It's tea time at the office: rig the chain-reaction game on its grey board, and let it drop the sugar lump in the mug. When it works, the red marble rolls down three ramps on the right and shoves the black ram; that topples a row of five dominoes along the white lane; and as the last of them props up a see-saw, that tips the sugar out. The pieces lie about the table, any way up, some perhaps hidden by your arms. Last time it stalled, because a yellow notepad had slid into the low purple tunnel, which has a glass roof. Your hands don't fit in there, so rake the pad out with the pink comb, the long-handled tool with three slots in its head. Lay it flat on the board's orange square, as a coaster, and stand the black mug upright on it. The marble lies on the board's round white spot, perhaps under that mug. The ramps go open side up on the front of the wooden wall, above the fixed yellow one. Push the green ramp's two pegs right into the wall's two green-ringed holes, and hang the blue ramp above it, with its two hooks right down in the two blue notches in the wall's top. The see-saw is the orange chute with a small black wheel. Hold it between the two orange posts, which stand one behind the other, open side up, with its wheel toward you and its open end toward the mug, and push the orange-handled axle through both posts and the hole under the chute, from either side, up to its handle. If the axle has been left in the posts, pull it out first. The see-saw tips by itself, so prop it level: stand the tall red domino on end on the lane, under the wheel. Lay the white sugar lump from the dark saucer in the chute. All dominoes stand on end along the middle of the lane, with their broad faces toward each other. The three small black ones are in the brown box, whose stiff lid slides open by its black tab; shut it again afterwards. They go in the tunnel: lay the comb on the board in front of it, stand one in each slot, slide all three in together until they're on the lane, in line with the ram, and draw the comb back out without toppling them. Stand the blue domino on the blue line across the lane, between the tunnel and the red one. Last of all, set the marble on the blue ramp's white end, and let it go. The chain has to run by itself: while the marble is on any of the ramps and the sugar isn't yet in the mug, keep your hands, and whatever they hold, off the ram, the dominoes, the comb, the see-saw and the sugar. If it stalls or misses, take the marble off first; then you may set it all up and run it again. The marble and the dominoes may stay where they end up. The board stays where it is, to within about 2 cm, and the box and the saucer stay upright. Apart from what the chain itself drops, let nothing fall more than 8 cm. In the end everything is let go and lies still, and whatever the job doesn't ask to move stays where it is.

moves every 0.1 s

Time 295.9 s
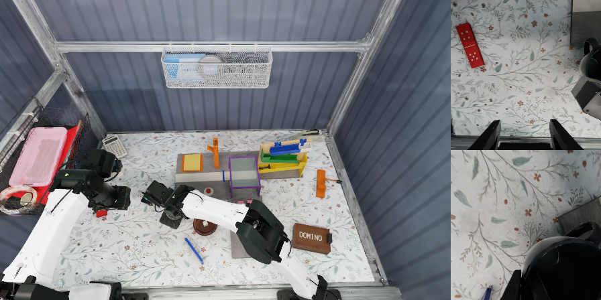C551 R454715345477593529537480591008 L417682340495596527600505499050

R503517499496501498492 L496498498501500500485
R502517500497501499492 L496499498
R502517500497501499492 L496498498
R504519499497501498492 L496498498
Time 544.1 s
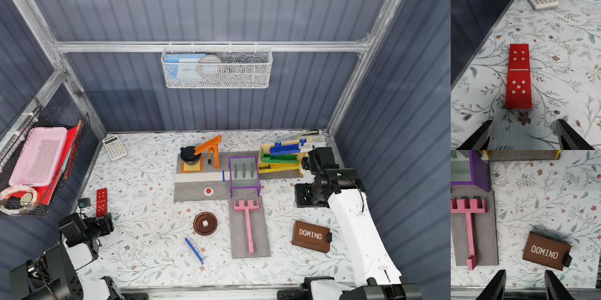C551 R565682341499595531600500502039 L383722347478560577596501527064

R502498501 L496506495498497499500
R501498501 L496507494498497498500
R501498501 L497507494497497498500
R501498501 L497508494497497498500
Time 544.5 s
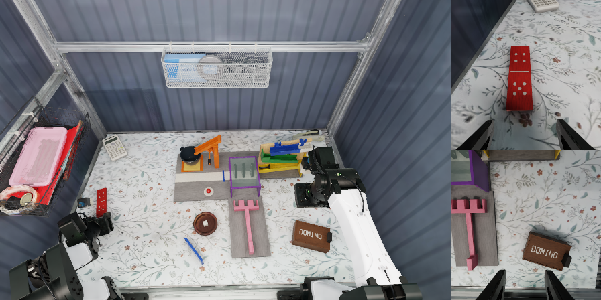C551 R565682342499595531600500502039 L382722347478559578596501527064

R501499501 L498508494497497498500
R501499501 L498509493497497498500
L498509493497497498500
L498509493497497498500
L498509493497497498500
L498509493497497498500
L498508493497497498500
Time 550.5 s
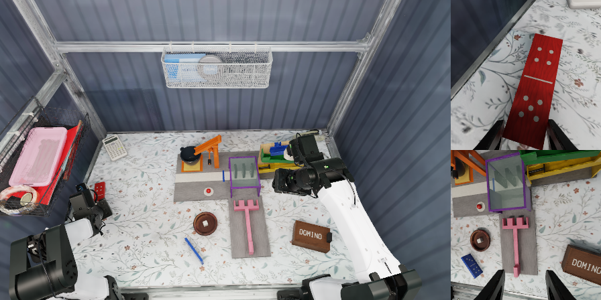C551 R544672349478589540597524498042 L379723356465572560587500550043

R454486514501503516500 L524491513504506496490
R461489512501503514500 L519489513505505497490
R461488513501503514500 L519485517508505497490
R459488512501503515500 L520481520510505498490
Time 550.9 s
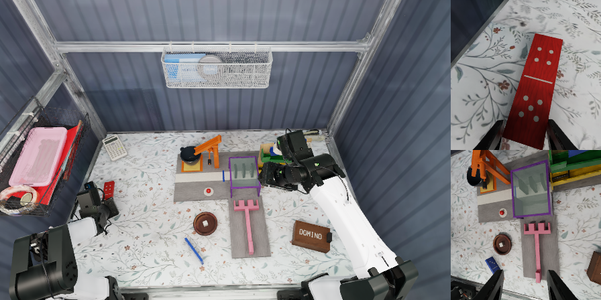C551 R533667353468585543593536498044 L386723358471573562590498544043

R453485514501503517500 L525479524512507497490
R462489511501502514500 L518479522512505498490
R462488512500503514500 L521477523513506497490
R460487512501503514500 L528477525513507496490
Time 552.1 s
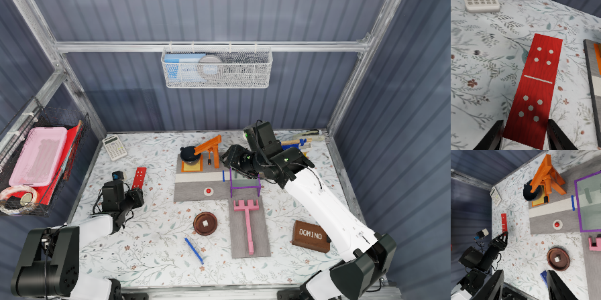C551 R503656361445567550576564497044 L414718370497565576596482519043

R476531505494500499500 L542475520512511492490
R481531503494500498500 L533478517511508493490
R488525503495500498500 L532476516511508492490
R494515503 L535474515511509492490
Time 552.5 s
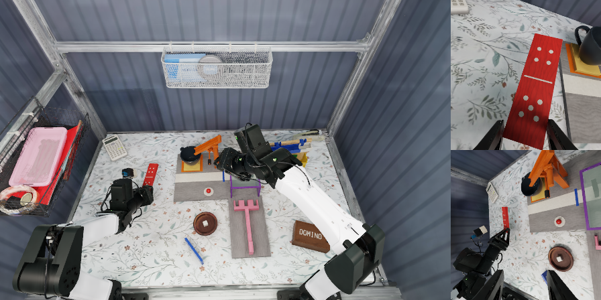C551 R499662362446570546577563494044 L425715372508562578597476509042

R495509502 L543471516512511490490
R495509502 L534474515511509492490
R495509502 L533473513511509491490
R495509502 L536471511511510490490
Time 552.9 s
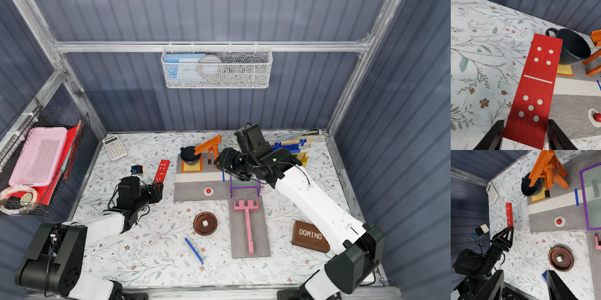C551 R499662362446570546577564494044 L435712374520557580595469498042

R495509502 L544467511512512489490
R495509502 L535470510511510491490
R496509502 L534469508511510490490
R497508501 L536467506512511489490
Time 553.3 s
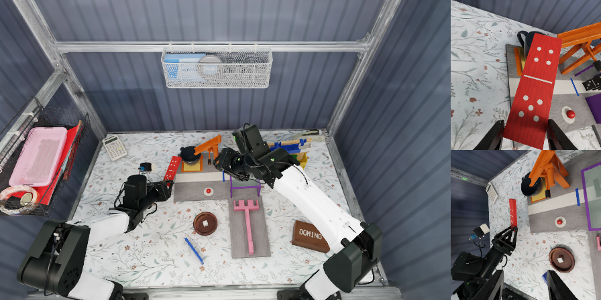C551 R498663362446570546577563494044 L446708374532551580592463487042

R499506500 L543465504512514488490
R500503500 L546462502513516487490
R500503499 L546460500513516487490
R500503499 L542461499512515487490
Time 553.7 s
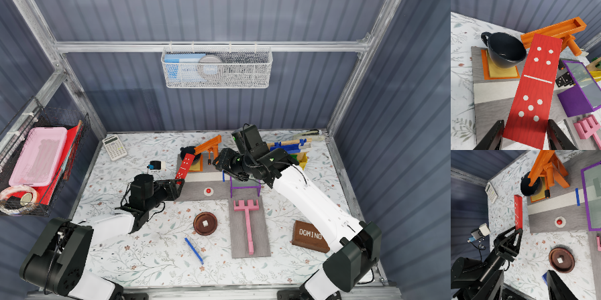C551 R497664362446570546577563494044 L459702373548543577585455472042

R500503499 L542460496511516487490
R500502499 L541458494511517486490
R500502499 L537461494510515487490
R500502499 L534457490511516487490
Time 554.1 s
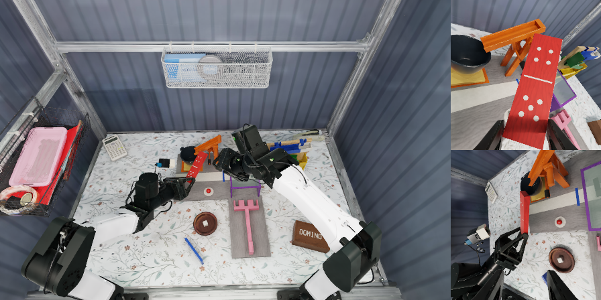C551 R497664362446570546577563494044 L470696371562535570575449459042

R500502499 L531455487511516487490
R500502499 L528453486512515487490
R500502499 L521456489511512489490
R500502499 L519457488511512490490
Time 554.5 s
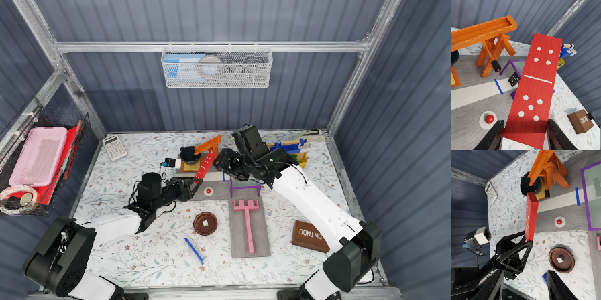C551 R497664362446571546577563494044 L477692367572528563566444450042

L517459487511512490490
L517460486511512490490
L515462487510511491490
L513464488510510492490
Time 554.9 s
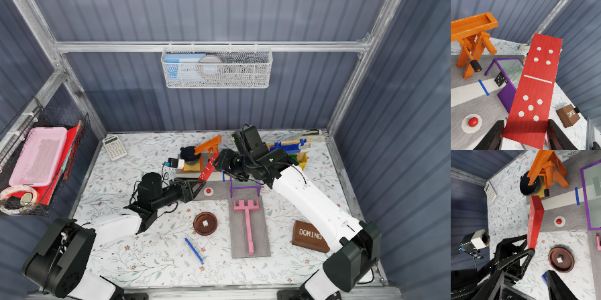C551 R497664362446571546577563493044 L481689364579524556558442444042

L509466491509508493490
L508466491510507492490
L508465491510507492490
L508465490510508492490
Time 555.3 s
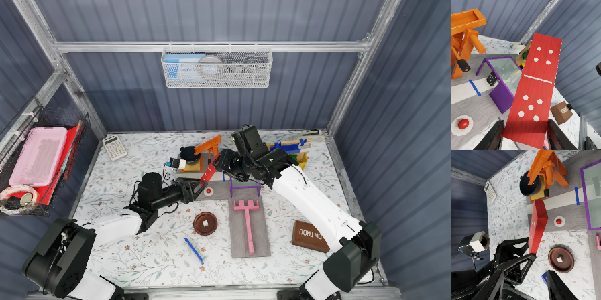C551 R497664362446571546577563493044 L483688362582522553554440441042

L508466489509508492490
L506468491509507493490
L504469494509505494490
L503471495509504495490
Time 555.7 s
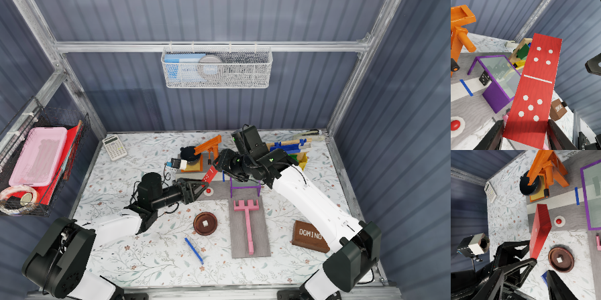C551 R497664362446571546577563493044 L484687361585520549550439439042

L502471496509503495490
L502471497509503495490
L502472497509502495490
L502472497509502495490
L502472498509502495490
L501472498509502495490
L501472498509502495490
L501472498509502495490
L501472498509502495490
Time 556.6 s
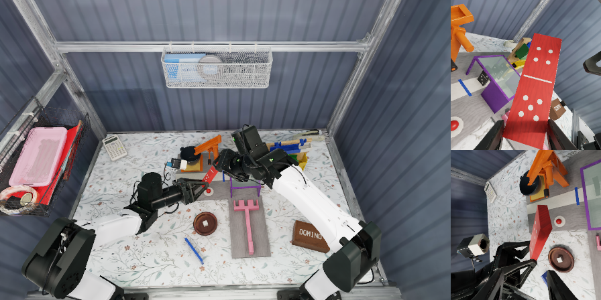C551 R497664362446571546577563493044 L484686360585519548549439438042

L501472498509502495490
L501475498508502496490
L501482499506501497490
L500492500503500499490
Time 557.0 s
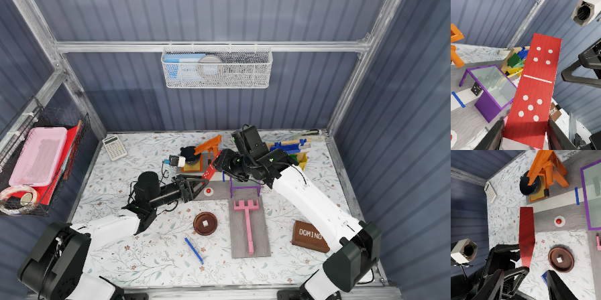C551 R497664362446571546577563493044 L485679360587512548546442433042

hold
hold
hold
R499495502507505502500
R498491503514510503500
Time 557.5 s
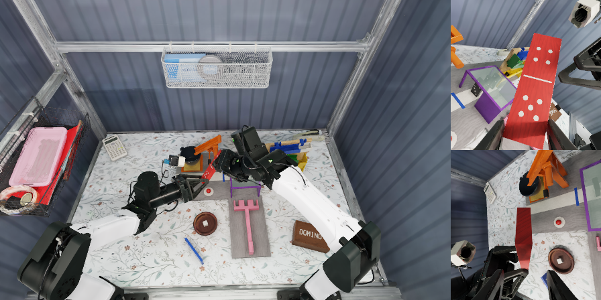C551 R497666362447571547578563493044 L485679360587512548546442433042

R495491505520514504500
R493483510524516505500
R492486515520514505500
R494492518514511504500
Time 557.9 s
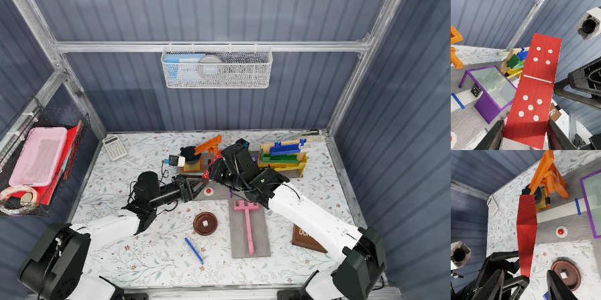C551 R494668361452562562577563496044 L485679360587512548546442433042

R496497516509508502500
R497502513505505501500
R495506509503503500500
R496508507
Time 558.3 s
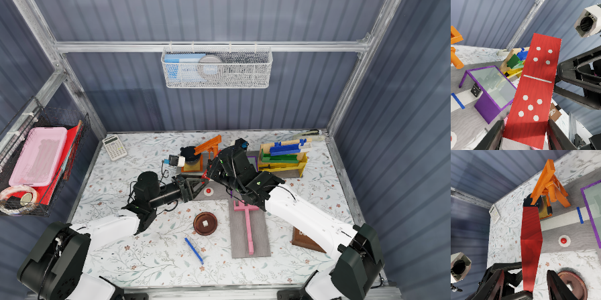C551 R493669364455559567577564495044 L485679360587512548546442433042

R497507506
R497506507500502499500
R497507507
R497507507
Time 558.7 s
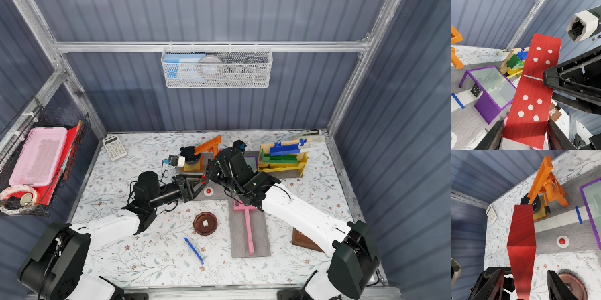C551 R492672365456560567577563494044 L485679360587512548546442433042

R497502506
R498498505
R499497504
R499498504
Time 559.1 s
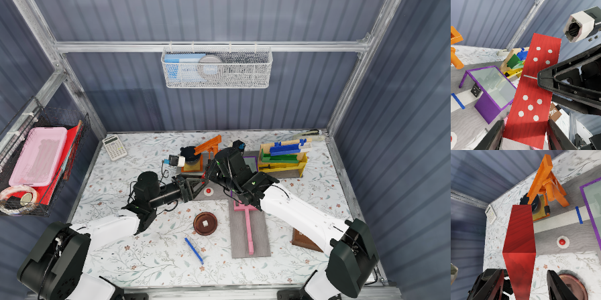C551 R491673366457560567577563494044 L485679360587512548546442433042

R499498503
R499498503
R500498503
R499499503
R499499503
R499498503
R499498503
R499499503
R500499503
R499499503
R499498503500500500460
R500499503500500500460
R499498503500500500476
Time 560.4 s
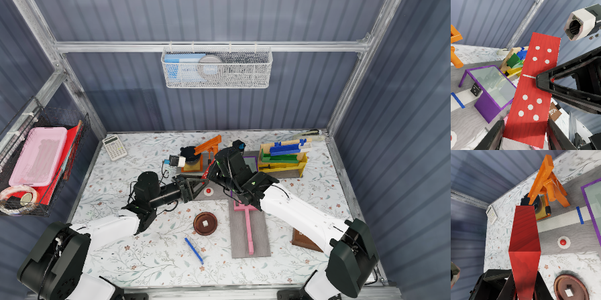C551 R491672366456559568577563494013 L485679359587512548546442433042

R500499503500501500488
R500499503500501500488
R500499503500501500488
R500499503
R500499503
R500499503
R500499503
R500499503
R501499502
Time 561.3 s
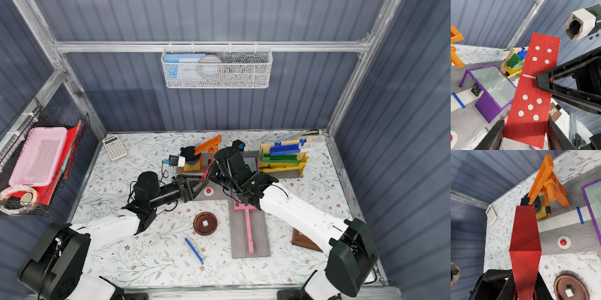C551 R491672366456560567577563494012 L485679360587513548546442433042

R501499502
R501499502
R501499502
R501499502
R501499502
R501499502
hold
L501499500500501499519
L501499500500501499519
L501499500500501500518
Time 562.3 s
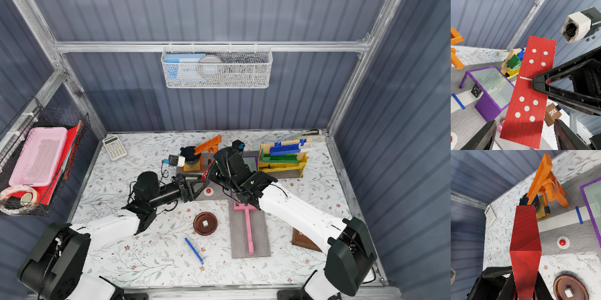C551 R491673367457560567578563493013 L484679360587512548546442432059

R500496499
R499494499 L500502500
R500494499 L500502500
R500494499 L489508493498500502500
R500494499 L477514485496501503500
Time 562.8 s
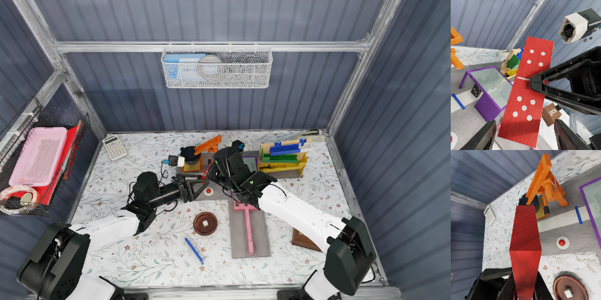C551 R491674367458560567578562493013 L484679359587512548546442432059

R500495499 L467519479495502505500
R500495499 L460511483495499508500
R500495499 L459503487495496510500
R499495499 L469501489495497509500
